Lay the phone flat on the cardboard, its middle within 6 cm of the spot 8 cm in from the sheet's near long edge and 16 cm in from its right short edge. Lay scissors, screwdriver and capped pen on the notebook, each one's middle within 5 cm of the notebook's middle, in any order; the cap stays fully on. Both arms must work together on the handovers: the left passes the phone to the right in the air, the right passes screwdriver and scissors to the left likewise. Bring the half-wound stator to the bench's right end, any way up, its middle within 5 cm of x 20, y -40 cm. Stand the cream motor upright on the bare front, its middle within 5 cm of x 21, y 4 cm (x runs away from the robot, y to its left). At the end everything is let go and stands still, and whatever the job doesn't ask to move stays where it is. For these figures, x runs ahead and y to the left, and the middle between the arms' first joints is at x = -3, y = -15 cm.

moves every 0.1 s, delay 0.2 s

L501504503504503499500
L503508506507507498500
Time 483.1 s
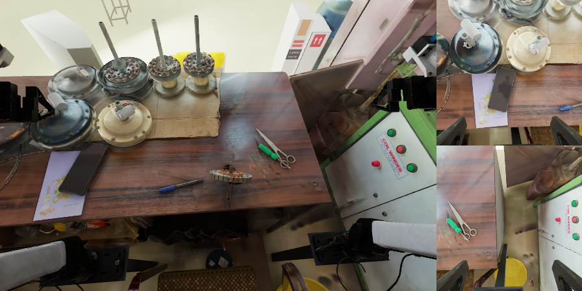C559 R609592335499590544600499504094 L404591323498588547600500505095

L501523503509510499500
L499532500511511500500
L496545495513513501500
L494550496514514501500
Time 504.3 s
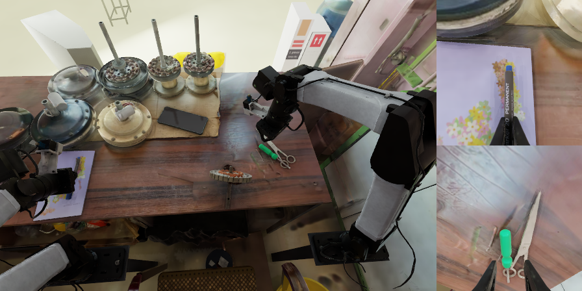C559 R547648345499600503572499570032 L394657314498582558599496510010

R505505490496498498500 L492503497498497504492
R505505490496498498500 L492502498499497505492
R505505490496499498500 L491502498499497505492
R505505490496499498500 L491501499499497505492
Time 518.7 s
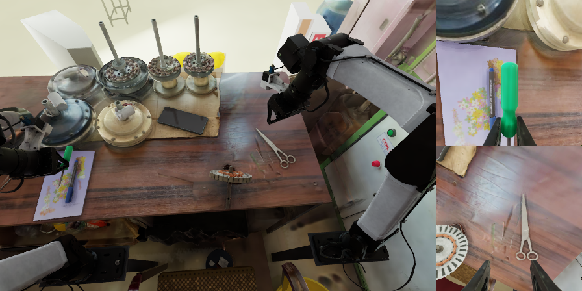C559 R551634350487599504585509552046 L390643314504593536599491513019

R512548488494495486500 L463531493497501511490
R510534488493498491500 L479530495498501506490
R509527486492499493500 L488528496498501502490
R508522482489501495500 L494521496
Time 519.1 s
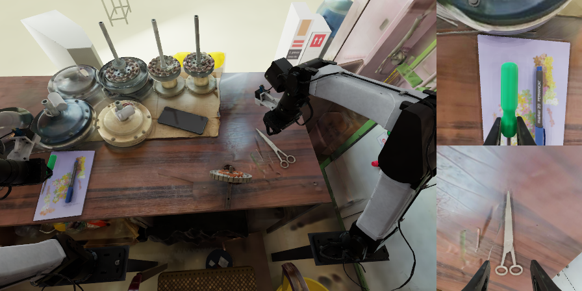C559 R553645351498600508581497559046 L378652312495594535599501512019

R507518479487502497500 L497516495498499499490
R507518478487502497500 L499510495
R507518479487502496500 L499507494
R507518479488502496500 L502505494498498498490
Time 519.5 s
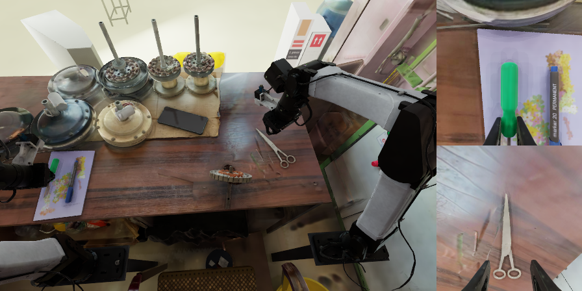C559 R553645351498600509581497559046 L377656312494594535599502511019

R508518480488502495500 L505503494497498497490
R508518480488502495500 L505503494497498497490
R508518480488502495500 L505503494497498497490
R508518481488502496500 L504503494497498497490
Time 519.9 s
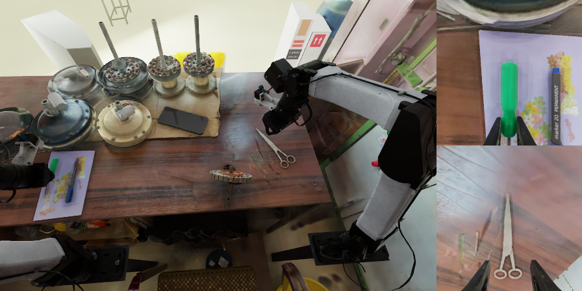C559 R553645351497600509581497559046 L377656312494593535599502511019

R508518481488502496500 L504503494497498497490
R507517482489502496500 L504503494497498497490
R506516483490502496500 L504503494497498498490
R506516484491502496500 L503503494497498498490
R507516485491502496500 L503503494497498498490
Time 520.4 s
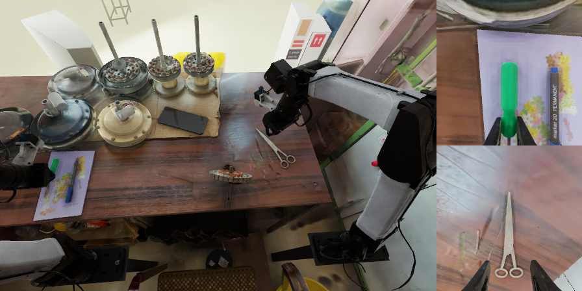C559 R553646350497600507581498559046 L377656312495593535599501511019

R507516485491501496500 L503503494497498498490
R507516485491501496500 L503503494497498498490
R507516485491501496500 L503503494497498498490
R507516485491501496500 L503503494497498498490
R507516485491501496500 L502503495498498498490
R506515486491501496500 L501502497
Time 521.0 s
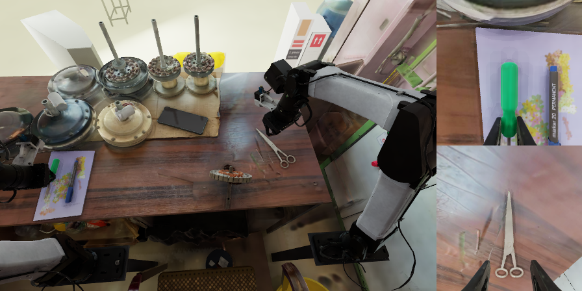C559 R553646350498600507581498558046 L377657311496594534599500511019

R505511488493501497500 L500502497
R503505492496501498500 L500502498
R502501495 L500502498
R502501496 L500502498
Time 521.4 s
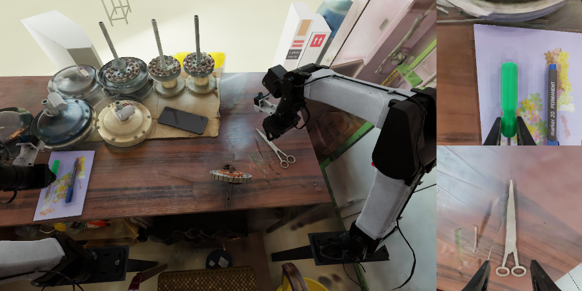C559 R554649348501600500581499558046 L378657311496594534599500512019

R502501497 L500502498
R502501497 L500501498
R501501497 L500502498
R501501497 L500502498
R501501497 L499501498
R502500497 L500501498
R502501497 L500501498
R501501497 L499501498
R501500498 L499501498
R501500498 L499501498
R501500498 L499501498
L499501498
L499501498
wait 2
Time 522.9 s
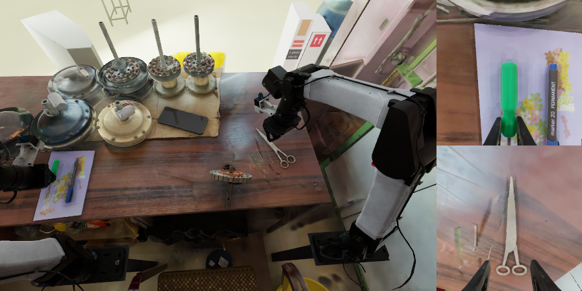C559 R554650347501600500582499558046 L377657311496594534599500512019

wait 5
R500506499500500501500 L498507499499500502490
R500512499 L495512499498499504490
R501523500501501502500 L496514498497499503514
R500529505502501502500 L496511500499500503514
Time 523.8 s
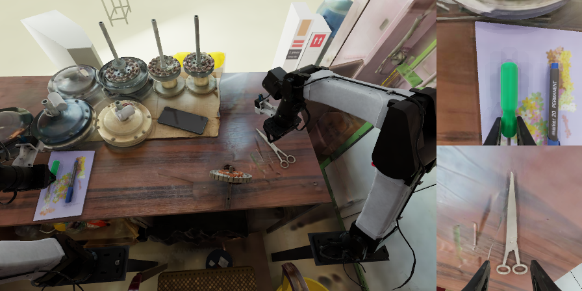C559 R555652345502600497582500558046 L378659310496595532599500513019

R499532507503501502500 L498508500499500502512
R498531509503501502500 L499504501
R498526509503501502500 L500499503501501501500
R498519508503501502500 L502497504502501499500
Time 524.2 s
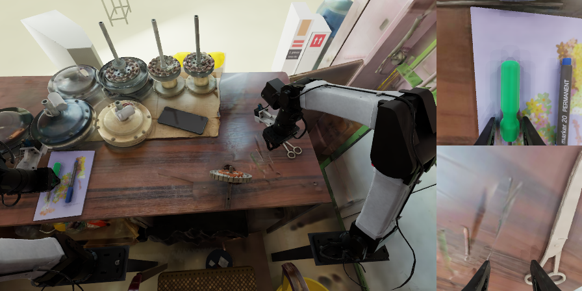C559 R556661343502600496582501558046 L377661309495595531599500513032

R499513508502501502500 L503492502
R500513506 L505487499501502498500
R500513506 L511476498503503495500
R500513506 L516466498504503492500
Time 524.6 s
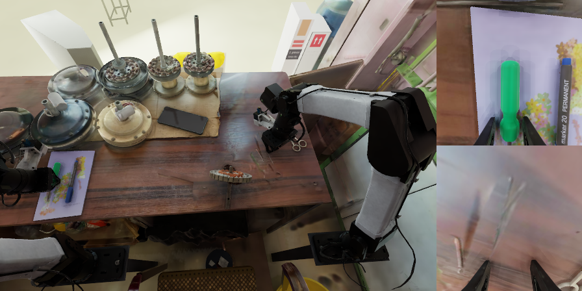C559 R556663343502600496582501557046 L378661309496595531599500513032

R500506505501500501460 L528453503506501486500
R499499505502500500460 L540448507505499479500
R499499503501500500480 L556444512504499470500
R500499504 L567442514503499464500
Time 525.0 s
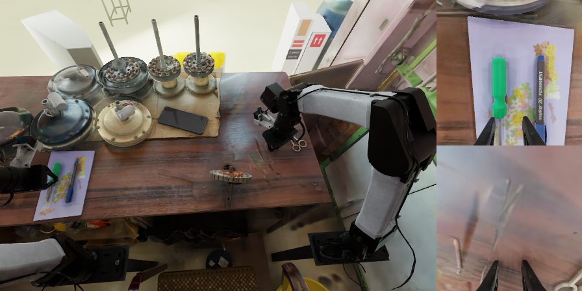C559 R556663344501600496582501557003 L382650309505594535599490513032

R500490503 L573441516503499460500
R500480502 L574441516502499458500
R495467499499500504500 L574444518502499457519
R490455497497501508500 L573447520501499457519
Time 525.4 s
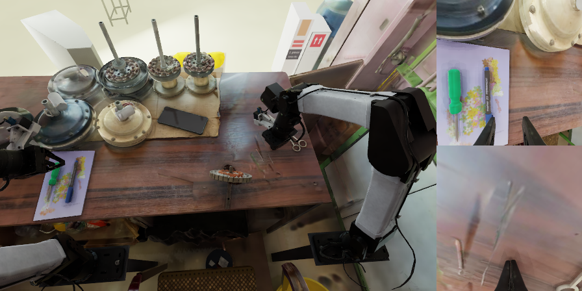C559 R556662343502600495582501557002 L399633316533586539591460511032

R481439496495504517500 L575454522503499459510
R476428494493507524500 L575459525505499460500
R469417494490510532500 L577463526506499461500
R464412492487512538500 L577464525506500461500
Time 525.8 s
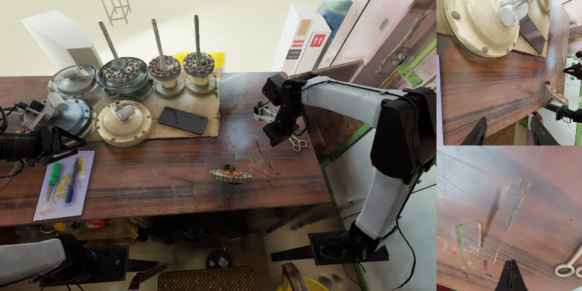C559 R552650343491599490583513555002 L420622322563567540570429509050

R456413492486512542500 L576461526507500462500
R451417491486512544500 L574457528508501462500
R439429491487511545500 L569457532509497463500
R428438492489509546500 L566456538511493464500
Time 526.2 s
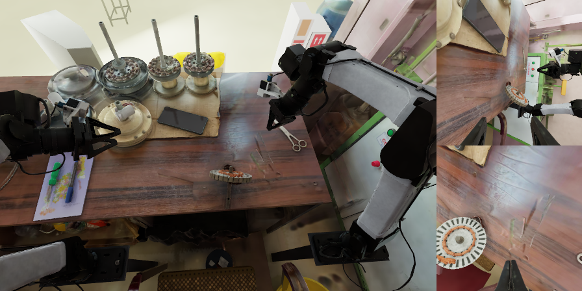C559 R541628343455588484578548540002 L445619327582542539542410509050

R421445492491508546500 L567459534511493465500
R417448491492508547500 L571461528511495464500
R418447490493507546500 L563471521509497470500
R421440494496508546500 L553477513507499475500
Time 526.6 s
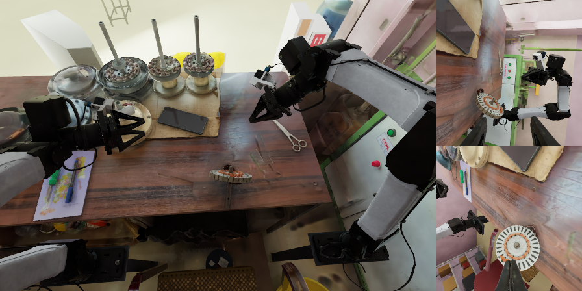C559 R522619338425562479559578520002 L460616334588523542521403509050

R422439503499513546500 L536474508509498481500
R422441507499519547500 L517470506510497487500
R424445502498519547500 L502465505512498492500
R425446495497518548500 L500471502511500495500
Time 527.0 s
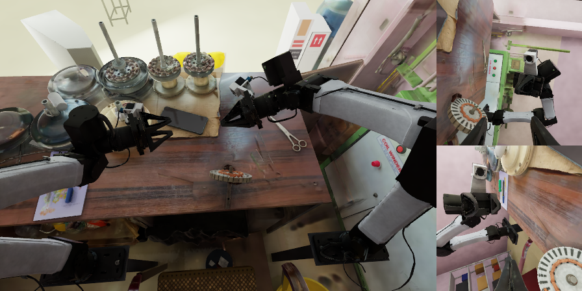C559 R503615336409537482537593506002 L474617335591509540505401511050

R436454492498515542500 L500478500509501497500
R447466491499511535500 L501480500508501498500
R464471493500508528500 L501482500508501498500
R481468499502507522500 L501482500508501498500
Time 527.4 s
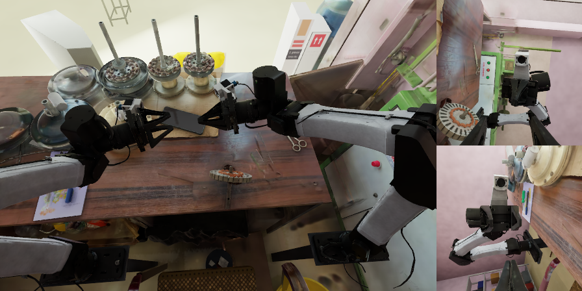C559 R487612333402516491516599499002 L474615336591505541502400508050

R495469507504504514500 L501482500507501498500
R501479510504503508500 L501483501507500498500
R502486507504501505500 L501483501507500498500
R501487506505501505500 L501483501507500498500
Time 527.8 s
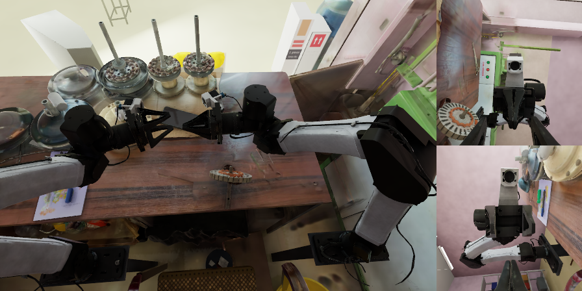C559 R482612330400506492506600494002 L474614336591505541502400508050

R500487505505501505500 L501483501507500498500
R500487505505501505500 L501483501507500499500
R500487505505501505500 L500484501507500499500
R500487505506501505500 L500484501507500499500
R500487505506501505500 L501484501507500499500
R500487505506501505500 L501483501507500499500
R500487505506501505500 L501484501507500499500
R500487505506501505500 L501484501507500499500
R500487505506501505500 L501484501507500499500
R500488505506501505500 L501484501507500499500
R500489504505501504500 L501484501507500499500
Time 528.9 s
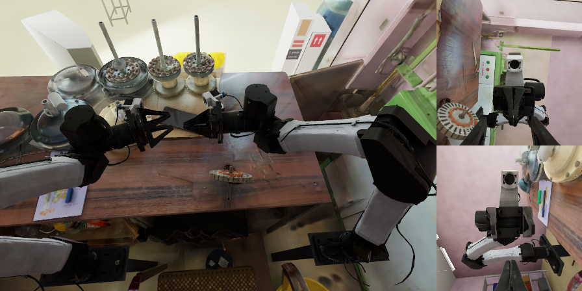C559 R482611330400505492506600493002 L474614336591505541502400508050

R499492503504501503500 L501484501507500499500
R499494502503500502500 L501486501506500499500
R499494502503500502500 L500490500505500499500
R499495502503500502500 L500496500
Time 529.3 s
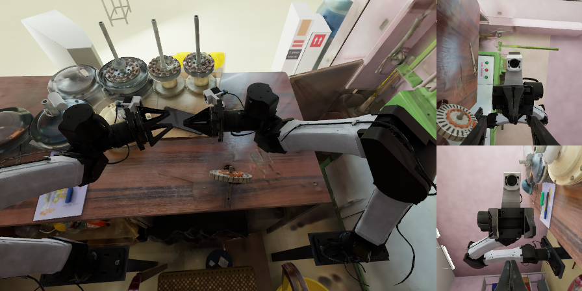C559 R483610331400503493504600495002 L474611336591503541501400504050

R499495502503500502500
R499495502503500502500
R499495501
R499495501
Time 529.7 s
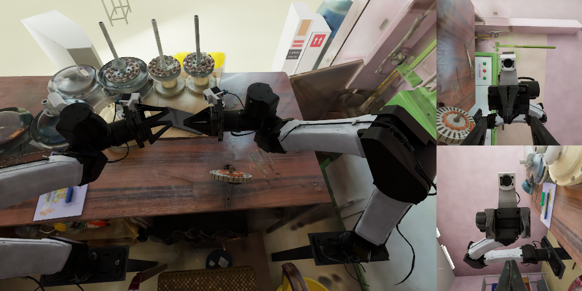C559 R483610331400503493503600496002 L474610336591501541500400502050

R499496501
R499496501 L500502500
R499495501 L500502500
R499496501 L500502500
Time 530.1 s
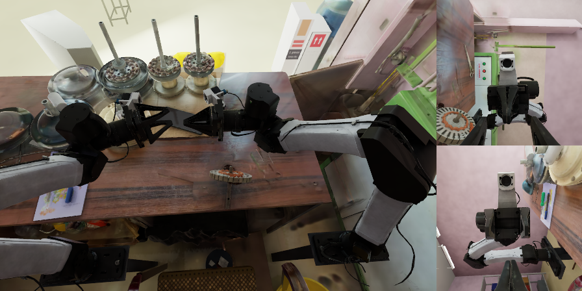C559 R483610331400503493503600496002 L474609336591501541500400501050

R499496501 L500502500
R499496502 L500502500
R499496502 L500502500
R499496501 L500502500
R508501499504496496540 L500502499
R517507496505492491540 L500502500
R538513499507490482524 L500502500
R555511500508488477500 L500502500
R572504502511488473500 L500502500
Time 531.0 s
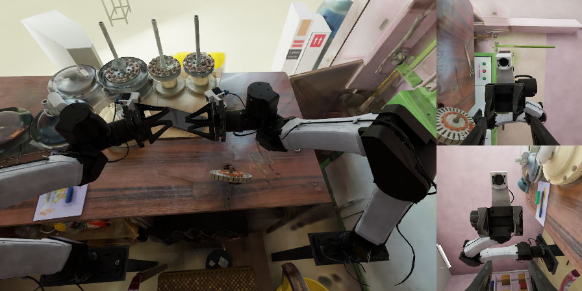C559 R487615332401512489512599497043 L474609336591501541500400501050

R581505502511487469500 L500502500
R590522503511488460500 L500502500
R600538506510489451500 L500502500
R610540507510488446500
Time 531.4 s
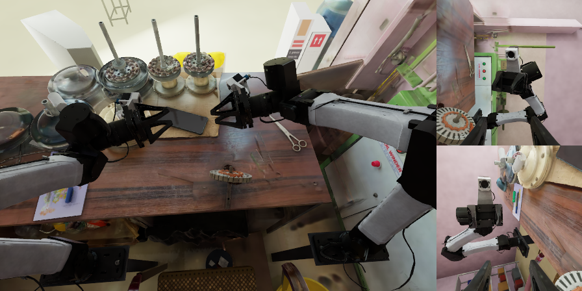C559 R506613340407535488534593512044 L474609336591501541500400501050

R618541509509486444500
R621542507506485443500 L500502500
R618538501504483445500 L500502500
R603539497502484449500
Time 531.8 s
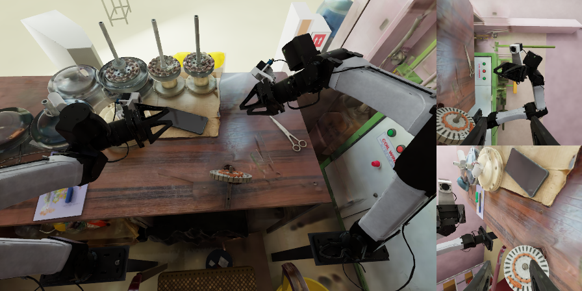C559 R533620352429571495568569525044 L474609336591501541500400501050

R588539499502485453500
R573549507504487456500
R563557517507489459500
R552558516506490464500
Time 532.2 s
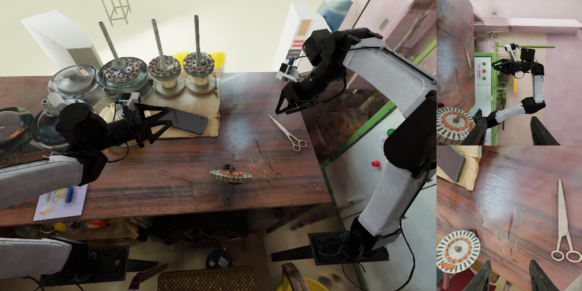C559 R560631357468595496587531537044 L474609336591501541500400501050

R544555513505492469500
R529539507502494479500
R517525500500496487500
R509512497499498493500
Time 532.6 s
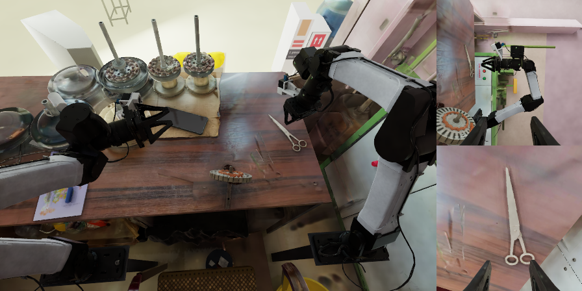C559 R572648361498600500589502546044 L474610336591501541500400501050

R505506493498498495500
R501502489496499498500
R497498486494500500500
R498498486494501501500
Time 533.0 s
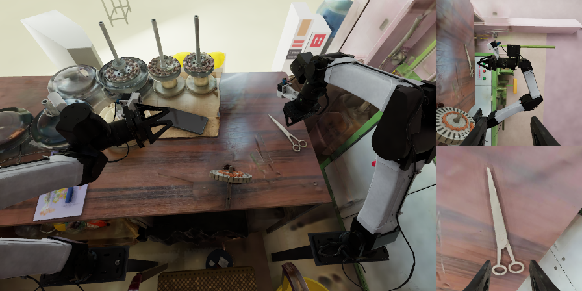C559 R573650363501600503588498547044 L474610336591501541500400501050

R499498487495501500500
R499498488495500500500
R500498488495500499500
R500498488495500499500
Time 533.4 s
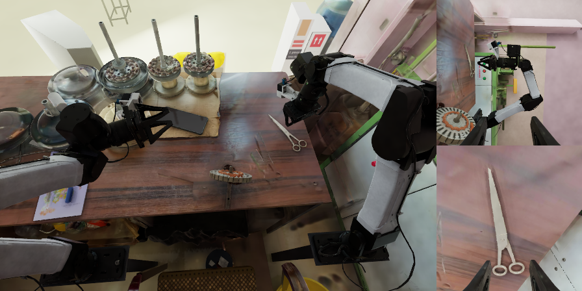C559 R573650363500600503588498547044 L474610336591501541500400501050

R500498489495501499500
R500498488495501499500
R500498489495500499500
R500498488495500499500
R500498489495500499500
R500498489495501499500
R500498488495501499500
R500498488495500499500
R498502480491499499500
R496505471487498499500
R492513482491494500500
R487522495495490500500
R488530498496489500500
R490533497496490500500
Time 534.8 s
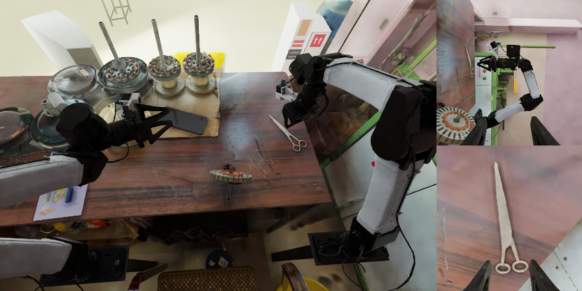C559 R571652362500600499587501550044 L474610336591501541500400501050

R493530493496493500500
R496527490495495499500
R497522489495497499500
R498519488495498499500
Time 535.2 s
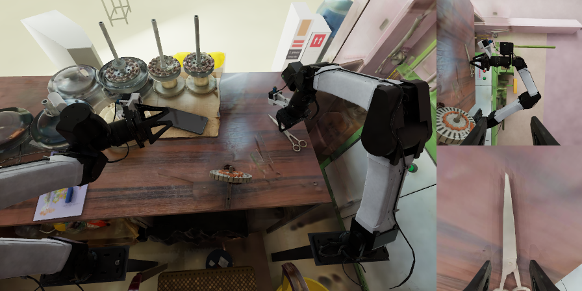C559 R569661364499600500583501555044 L474610336591501541500400501050

R499514487495498499500
R500513484494498499500
R500513484494498499500
R499513484494499499500
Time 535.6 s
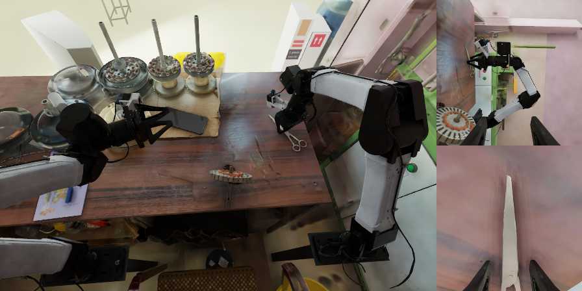C559 R569663364499600500583501556044 L474610336591501541500400502050

R502505485494500498462
R505498485494501497462
R505498484493501497481
R504498485494501497487
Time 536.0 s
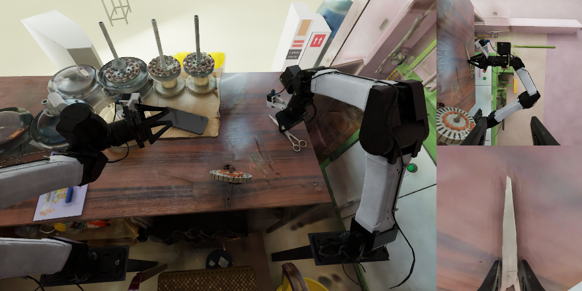C559 R569663364500600501583500556020 L474610336591501541500400502050

R503488485494501498487
R503479484494501498487
R498466482492501502490
R492456480492502505490
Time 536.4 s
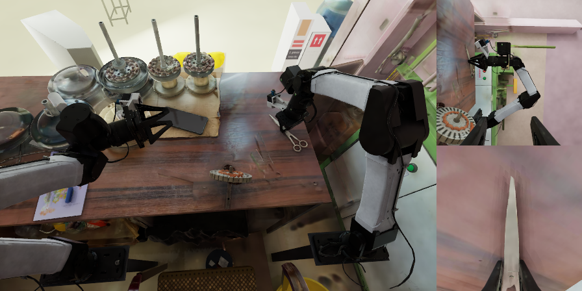C559 R570662363500600499583500556020 L474610336591501541500400502050

R484442476490505512490
R479433470488507518490
R469421466486509526490
R462415463484511533490
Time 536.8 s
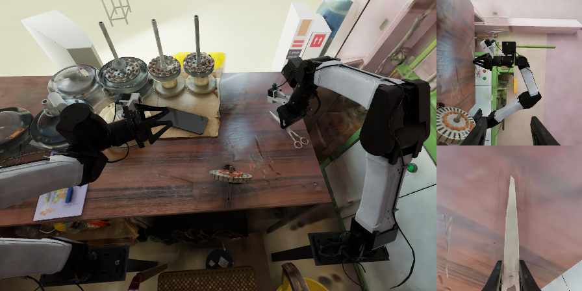C559 R565652362492600495583510554020 L474610336591501541500400502050

R452418461483511536490
R443424460482511538490
R432438462482510539490
R424448466484509541490
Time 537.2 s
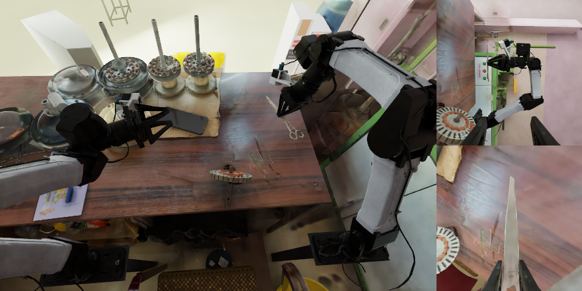C559 R554631358460591490580540544020 L474610336591501541500400502050

R418452466485508541490
R418453467485507541490
R420449471486507541490
R422446474487507541490
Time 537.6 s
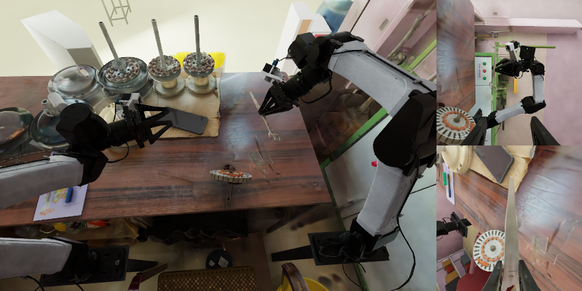C559 R532623349431570483564571529020 L474610336591501541500400502050

R425443475489507541490
R426440476491507541490
R428441484494511540490
R427443490495517541490
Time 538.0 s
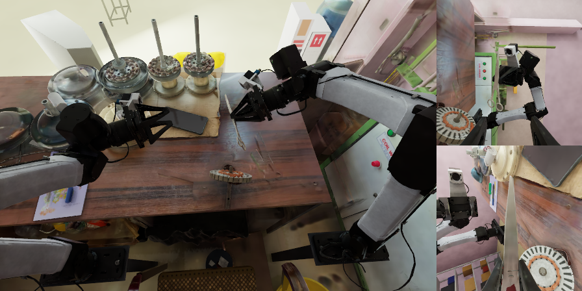C559 R510617340411542483541590513020 L474610336591501541500400502050

R431447487494516540490
R434450483493515540490
R446459483495511533490
R461473485495507525490
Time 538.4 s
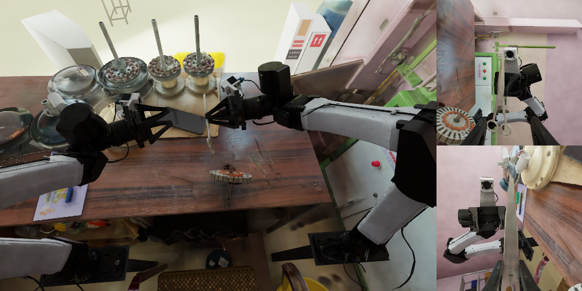C559 R492611336402518491518598505020 L474610336591501541500400502050

R481478493497505516490
R495477501500504511490
R502486505500502505490
R503500502498500500490
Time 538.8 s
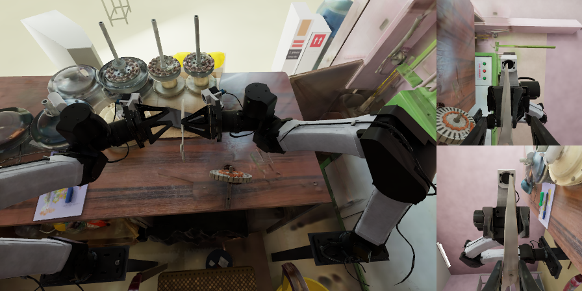C559 R482609331400502493502600499020 L474610336591501541500400502050

R502503500
R501502499
R500502499
R500502499
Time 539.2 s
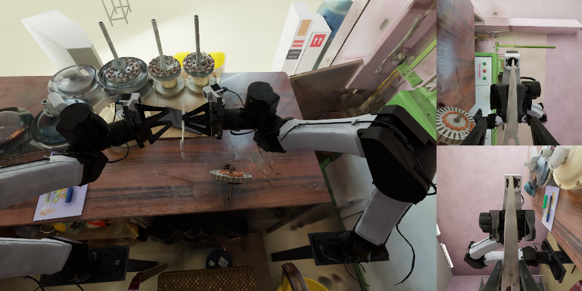C559 R482608332400501494501600499020 L474610336591501541500400502050

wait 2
L503497505501498500500
L505494510502496500500
L510496513500496500500
L515497515498496501500
L518495515
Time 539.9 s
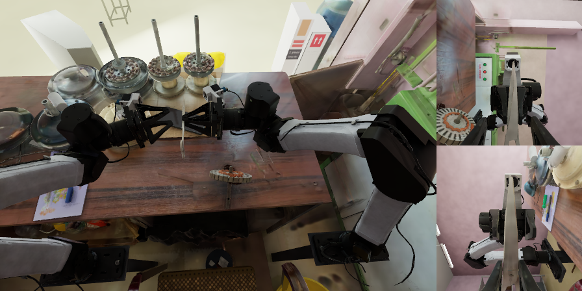C559 R482608332400501494501600498020 L475611337591502542501400503050

L519493514
L516493512501499500500
L514493510
L510493508
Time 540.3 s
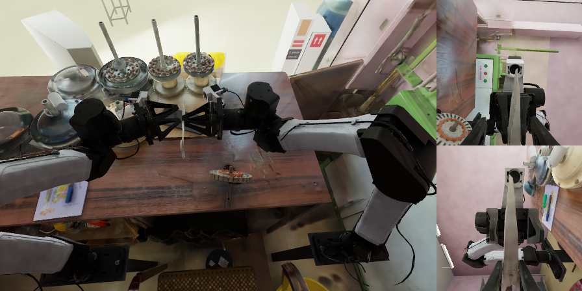C559 R482608332400502494502600498020 L480611340590504543502400505050

L508493505
L505492504
L503492504
L503490501503502499460
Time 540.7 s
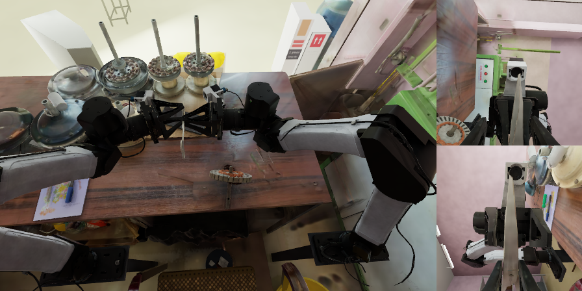C559 R482609332400502494502600498020 L482611341590504543502400506050

L502489497504504498460
L502489498504503498469
R500495500 L503492497503503499487
R500495500 L503492497503503499488
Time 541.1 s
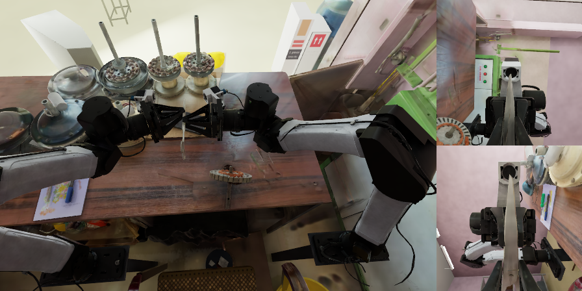C559 R482610332400503494503600496020 L483611341590504543502400505014

R500495500 L503492497503503499488
R500495500 L503492497503503499488
R500495500 L503492497503503499490
R500495500 L503492497503503499490
R500496500 L503492497503503499490
R500496500 L503492497503503499490
R500496500 L503492497503503499490
R500496500 L502493498502502499490
R500497500 L502494498
R500498500 L501495498
